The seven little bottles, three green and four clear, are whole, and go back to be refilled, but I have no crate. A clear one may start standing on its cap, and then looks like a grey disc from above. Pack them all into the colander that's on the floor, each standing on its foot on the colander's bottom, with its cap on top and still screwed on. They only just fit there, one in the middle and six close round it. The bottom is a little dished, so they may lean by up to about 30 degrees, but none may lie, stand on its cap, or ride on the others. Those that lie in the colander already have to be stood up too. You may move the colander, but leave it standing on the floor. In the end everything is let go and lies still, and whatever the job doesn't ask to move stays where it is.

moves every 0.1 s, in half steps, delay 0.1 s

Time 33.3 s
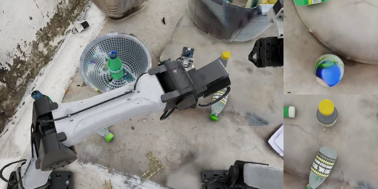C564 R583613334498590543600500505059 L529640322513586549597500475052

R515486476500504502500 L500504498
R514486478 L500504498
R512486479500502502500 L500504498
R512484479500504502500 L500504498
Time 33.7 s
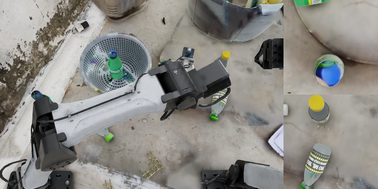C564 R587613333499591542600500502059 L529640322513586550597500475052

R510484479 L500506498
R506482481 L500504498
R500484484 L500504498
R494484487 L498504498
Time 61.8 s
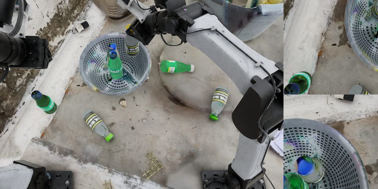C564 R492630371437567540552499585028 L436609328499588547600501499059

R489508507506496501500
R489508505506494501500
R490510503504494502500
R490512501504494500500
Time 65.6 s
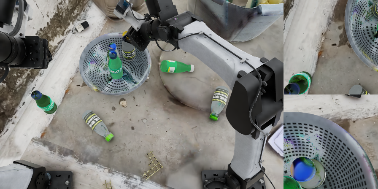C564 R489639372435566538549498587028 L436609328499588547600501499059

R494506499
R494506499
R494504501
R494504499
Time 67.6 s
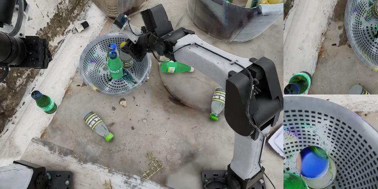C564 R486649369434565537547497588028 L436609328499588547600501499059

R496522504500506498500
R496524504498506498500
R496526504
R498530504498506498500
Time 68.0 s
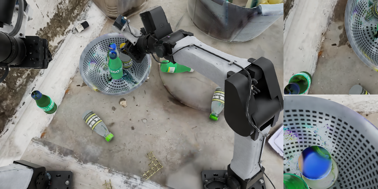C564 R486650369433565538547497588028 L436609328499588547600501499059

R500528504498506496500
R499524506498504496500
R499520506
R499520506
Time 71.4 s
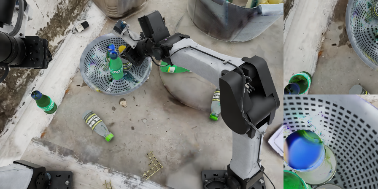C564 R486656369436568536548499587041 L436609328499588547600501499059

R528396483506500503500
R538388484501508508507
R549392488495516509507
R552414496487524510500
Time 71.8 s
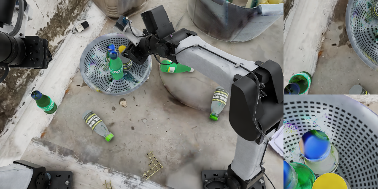C564 R490646366437568537550500586047 L436609328499588547600501499059

R550432498483528510500
R544444501481530512500
R542448501481532512500
R543450503483532512500
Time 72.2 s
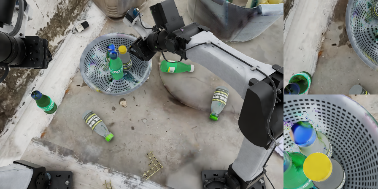C564 R496643365440571537560509580047 L436609328499588547600501499059

R543452505483534512500
R541456505483534512500
R541458505483534512500
R541460505485534512500
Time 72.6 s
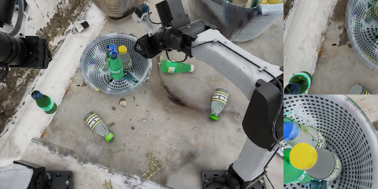C564 R502643366444573538572521566047 L436609328499588547600501499059

R541462505485534512500
R541464503485534512500
R540468501483534512500
R542472501483534512500
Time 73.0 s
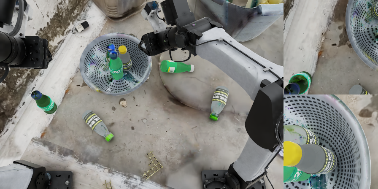C564 R506643366447575539579528554047 L436609328499588547600501499059

R542474501483534512500
R542476499483534510500
R542480499483534510500
R542482497483534510500
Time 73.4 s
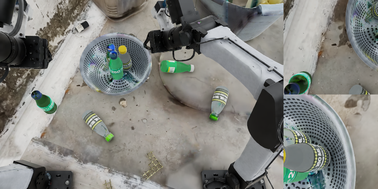C564 R511644367450577539585536538047 L436609328499588547600501499059

R544482499483534510500
R544480499483534510500
R542480499483534510500
R542482497483534510500
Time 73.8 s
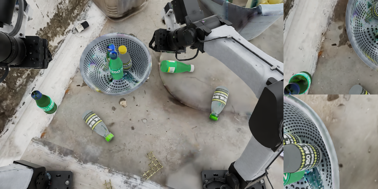C564 R517646367454580538589543517047 L436609328499588547600501499059

R540482497483534510500
R542484497483534510500
R542484497483534510500
R542486497483534508500
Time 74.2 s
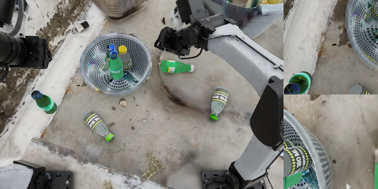C564 R521647367456582537588547501047 L436609328499588547600501499059

R542488495483534508500
R540490495483534508500
R540490495483534508500
R542492495483534508500
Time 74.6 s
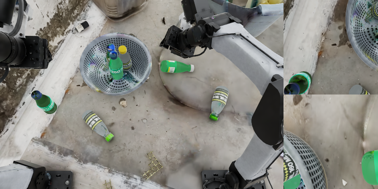C564 R526649367459584535585550481047 L436609328499588547600501499059

R542494495481534508500
R542496495481534508500
R540498495481534508500
R538500494481534508500
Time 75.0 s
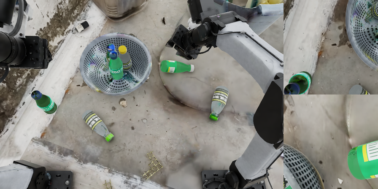C564 R531650367461586534578550463047 L436609328499588547600501499059

R538504494479534508500
R538506494479532506500
R538508494479532506500
R536510494477532509500
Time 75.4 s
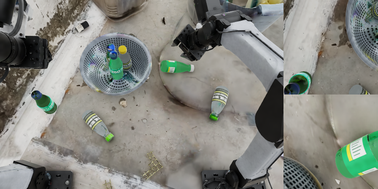C564 R536651366464588532569548447047 L436609328499588547600501499059

R534512496477534509500
R534514496477534509500
R532512496477532509500
R532508496477532509500
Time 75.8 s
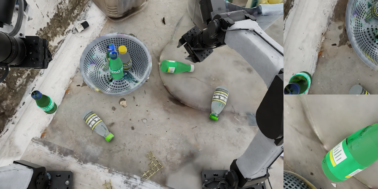C564 R541654366466589529560545433047 L436609328499588547600501499059

R532508496477532509500
R532504496479532510500
R530502497479532510500
R530504497479532510500
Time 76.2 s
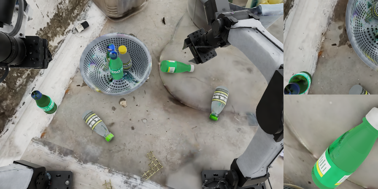C564 R545657365467591525547539420047 L436609328499588547600501499059

R528506495477532511500
R528506495477534511500
R530504495479534510500
R520498496485524508500
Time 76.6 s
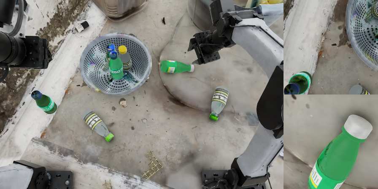C564 R550659365467592521532532411047 L436609328499588547600501499059

R518498496485522508500
R516500496485520508500
R518500496485520508500
R522500496485520506500
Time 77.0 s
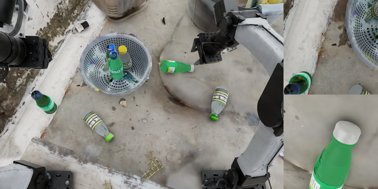C564 R553661364467592519520526406047 L436609328499588547600501499059

R520498496485520506500
R520498496485520508500
R515498494487518506500
R509494495491512505500
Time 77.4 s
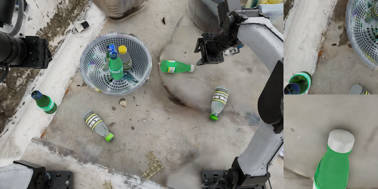C564 R555662365467593517512522403047 L436609328499588547600501499059

R506492495492508503500
R504492498494504503500
R504492498
R504492498
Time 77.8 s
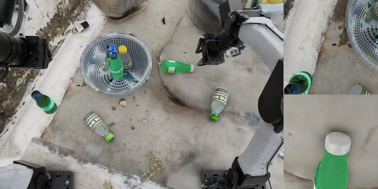C564 R556662364466593517508520402047 L436609328499588547600501499059

R504494498
R502496498
hold
hold
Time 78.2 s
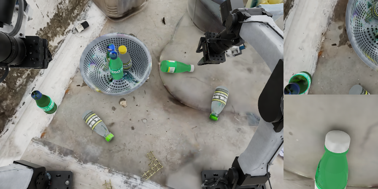C564 R556661364466593515507519402047 L436609328499588547600501499059

hold
R504502500498506502500
R510504499494510503500
R516508498492516503500
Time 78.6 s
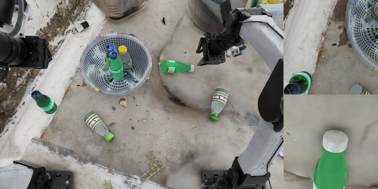C564 R556661364465593515505518402047 L436609328499588547600501499059

R514508498492514503500
R508506499494508503500
R500502498
hold
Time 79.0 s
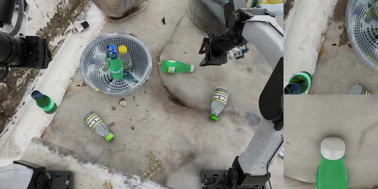C564 R558662364465593514500514401047 L436609328499588547600501499059

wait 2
R493528505
R485554508
R485560508
R485568506
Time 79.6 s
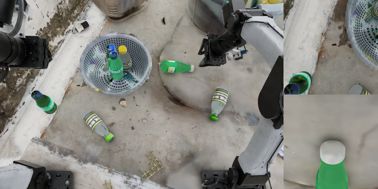C564 R558665364465593513498513401047 L436609328499588547600501499059

R481560508
R479552508
R481548506
R485542506
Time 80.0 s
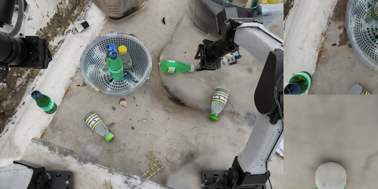C564 R557673365465593512498512401047 L436609328499588547600501499059

R486538504
R486534502
R486532498
R485532496
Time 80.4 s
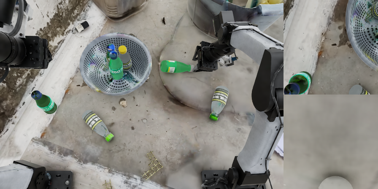C564 R556678367464592514498514401047 L436609328499588547600501499059

R487532495
R489530495
R491526493
R491520493500500498495
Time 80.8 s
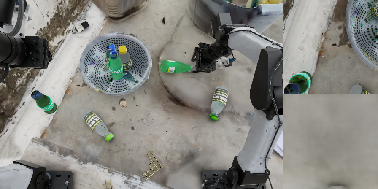C564 R555680367464592514498514401047 L436609328499588547600501499059

R491518491500498498495
R491516491498498498490
R491514491498498496490
R493514491498498496490
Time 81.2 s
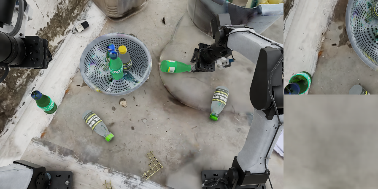C564 R555680367464592514497514401037 L436609328499588547600501499059

R493514491500498498490
R499510494500500498490
R504506498500500498490
R504506498500500498490
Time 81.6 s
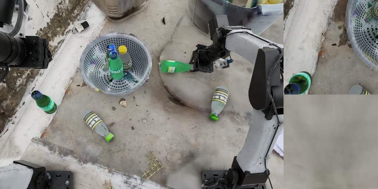C564 R553681367464592513498514401028 L436609328499588547600501499059

R504506496500500498495
R504506498500500498495
R504506496500500498495
R504506496500500498505
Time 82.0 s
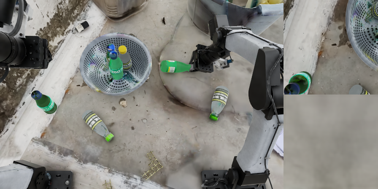C564 R553681367464592513498514401027 L436609328499588547600501499059

R504506496
R504506498
R504506496
R504506496
R504506496
R504506496
R504482496
R504456496
R502432498503496494500
R500408504507492489500
R497400512516486482500
R496400515522482477500
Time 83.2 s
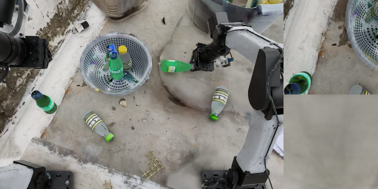C564 R553678366466594511500512401027 L436609328499588547600501499059

R499410512523480475500
R501418512523478473500
R506422513525478471500
R506420513527478471500
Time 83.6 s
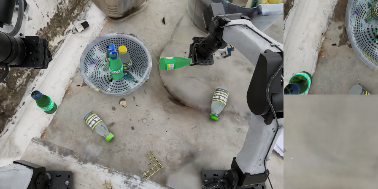C564 R551670368477596515513519403027 L436609328499588547600501499059

R506416513527478471500
R506410517529478473500
R506408519529478473500
R506408515529476473500
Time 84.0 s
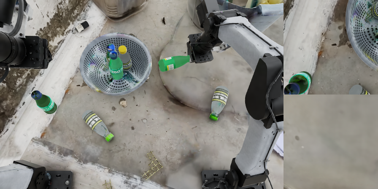C564 R550665368485597520524523406027 L436609328499588547600501499059

R504406514529476471500
R503404512529476471500
R502400514529478473500
R501396512531478472500
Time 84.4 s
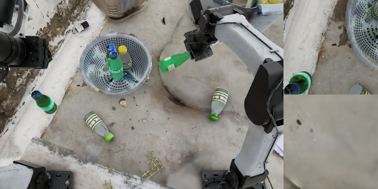C564 R548658369496596527540526412027 L436609328499588547600501499059

R499394512531478472500
R497392510531478472500
R493390511531478472500
R491390511531480474500
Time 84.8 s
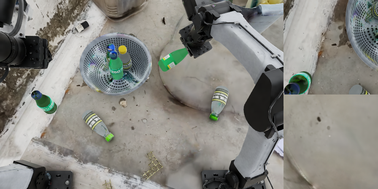C564 R546650370503594535553528420027 L436609328499588547600501499059

R489390509533480474500
R487390508533480474500
R483390506533480474500
R479388506535480476500
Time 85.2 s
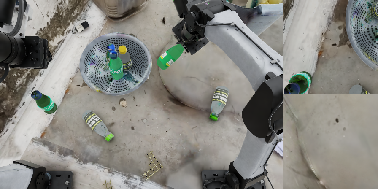C564 R540643370509589544566528430027 L436609328499588547600501499059

R474390503535482476500
R472392501538482478500
R466394504540482477500
R466394504540482479500
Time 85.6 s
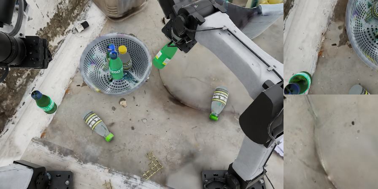C564 R533636368513583554577526442027 L436609328499588547600501499059

R462398506542484481500
R462400504542484483500
R460402503545484485500
R460408501543484485500
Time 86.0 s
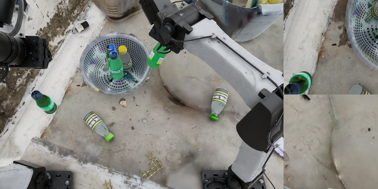C564 R524631367513575565586524455027 L436609328499588547600501499059

R462418498543486485500
R459426497543486485500
R461432494541486485500
R461432494543486487500
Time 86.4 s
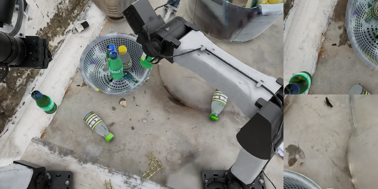C564 R515629365512566574593519468027 L436609328499588547600501499059

R461432496543486489500
R463434496545486489500
R464440498543486489500
R463444496543488491500
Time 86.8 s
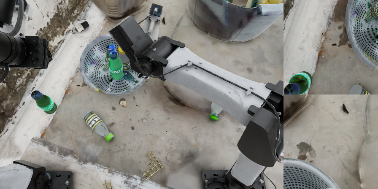C564 R508631362509557582597513479027 L436609328499588547600501499059

R468448498543488491500
R470450497542490493500
R475454497540490493500
R478450499540492497500
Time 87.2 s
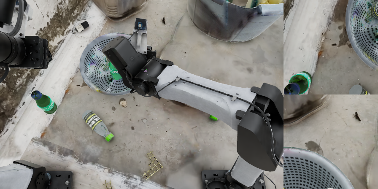C564 R501636360506547588600504491027 L436609328499588547600501499059

R486446502532496502500
R488446503530498503500
R488446503529498505500
R492458501526498501500
